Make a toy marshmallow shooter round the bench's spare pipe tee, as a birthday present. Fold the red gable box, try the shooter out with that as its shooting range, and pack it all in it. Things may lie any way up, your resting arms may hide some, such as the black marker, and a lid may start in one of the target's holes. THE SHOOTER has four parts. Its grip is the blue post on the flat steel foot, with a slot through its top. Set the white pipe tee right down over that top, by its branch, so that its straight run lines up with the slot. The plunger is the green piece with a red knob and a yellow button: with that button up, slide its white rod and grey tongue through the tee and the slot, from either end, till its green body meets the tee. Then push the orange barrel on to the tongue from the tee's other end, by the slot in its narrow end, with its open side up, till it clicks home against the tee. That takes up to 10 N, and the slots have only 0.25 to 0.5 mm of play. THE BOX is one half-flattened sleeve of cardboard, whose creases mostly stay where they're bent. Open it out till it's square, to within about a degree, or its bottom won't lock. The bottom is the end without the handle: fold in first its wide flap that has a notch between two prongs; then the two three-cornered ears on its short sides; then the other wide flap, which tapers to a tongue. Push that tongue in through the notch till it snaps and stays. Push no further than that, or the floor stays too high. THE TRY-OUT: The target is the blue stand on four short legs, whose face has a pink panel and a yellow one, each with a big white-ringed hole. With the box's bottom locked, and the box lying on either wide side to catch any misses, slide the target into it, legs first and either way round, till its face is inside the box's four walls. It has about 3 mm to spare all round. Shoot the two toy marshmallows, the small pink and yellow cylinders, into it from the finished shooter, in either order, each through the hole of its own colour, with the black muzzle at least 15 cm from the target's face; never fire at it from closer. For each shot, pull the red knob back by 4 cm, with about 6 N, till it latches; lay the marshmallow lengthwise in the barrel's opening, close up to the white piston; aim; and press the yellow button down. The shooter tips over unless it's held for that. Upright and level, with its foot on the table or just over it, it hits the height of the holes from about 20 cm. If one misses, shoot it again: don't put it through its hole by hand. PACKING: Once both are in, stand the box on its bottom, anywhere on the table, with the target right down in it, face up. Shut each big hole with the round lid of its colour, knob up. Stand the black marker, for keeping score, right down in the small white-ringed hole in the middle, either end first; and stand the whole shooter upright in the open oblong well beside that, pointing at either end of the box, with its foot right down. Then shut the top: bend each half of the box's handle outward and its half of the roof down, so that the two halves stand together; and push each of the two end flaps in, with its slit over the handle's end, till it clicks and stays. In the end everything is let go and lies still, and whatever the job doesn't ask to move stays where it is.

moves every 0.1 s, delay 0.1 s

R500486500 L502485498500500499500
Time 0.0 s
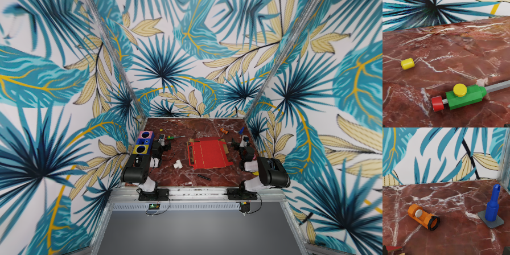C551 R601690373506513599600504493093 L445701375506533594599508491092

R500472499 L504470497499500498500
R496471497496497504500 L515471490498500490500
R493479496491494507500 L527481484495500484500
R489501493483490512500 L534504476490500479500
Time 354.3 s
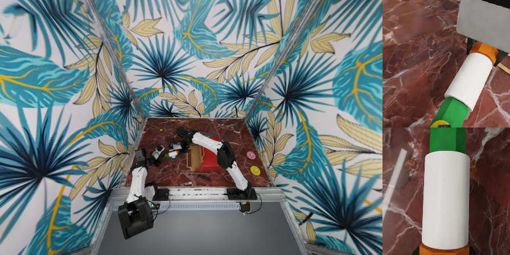C551 R477703345454587484469501595033 L453694338556555561574499433000

L496503502
L496503502
L496503502
L497503502
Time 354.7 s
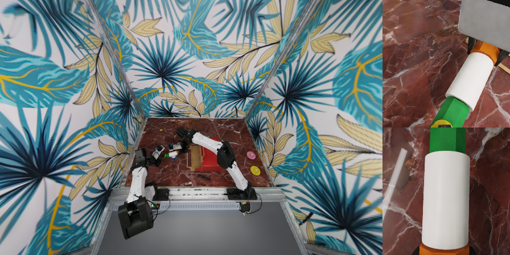C551 R477703345454587484469501595033 L453694338556555561574499433000

L497503501
L498503501
L498503500
L498503500
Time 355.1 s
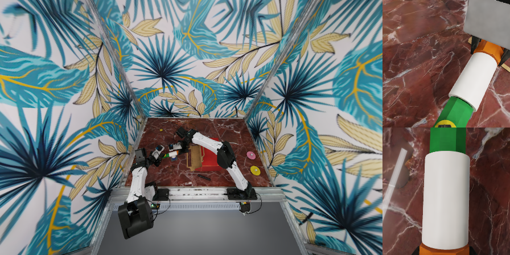C551 R477703345454587484469501595033 L452694339555555562575500434000

L499503499
L499503499
L499503499
L499503499
L499503499
L499503499
L499503499
R499500500 L499494499
R499501500 L500488498
L500483499
R498501500 L500485499
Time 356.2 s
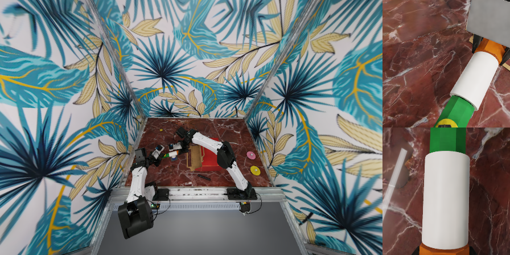C551 R477703345454587484469501595033 L452694339554557562575500434000

R498501500 L501482500
L502481500
L502479501
L502477501503502499500
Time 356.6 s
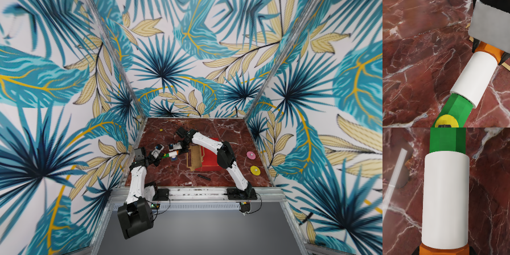C551 R477703345454587484469501595033 L451693338553559561576498435000

L503475503504502499500
L503473504505503499500
L503475504505503499500
L503478503506503499500
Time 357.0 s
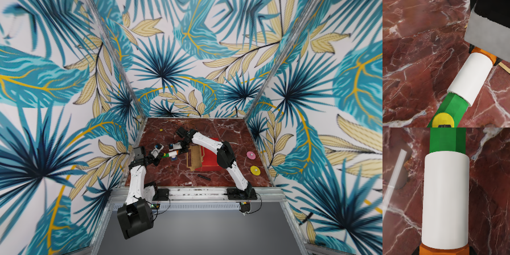C551 R477703346453587484469500595033 L451690338553560560576497436000

L503481503506503499500
L503483503506503499500
L503482504506503499500
L503482504506503500500
